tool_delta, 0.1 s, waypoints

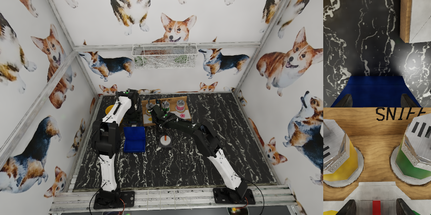R -32 818 613, -10 67 74, 99 1 13, 47. L -182 771 506, 0 100 -1, 100 0 3, 59. Camera 878, -1 77 64, 100 1 0

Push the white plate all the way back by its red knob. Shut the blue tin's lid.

R499500501501501501499 L496499497500499500501
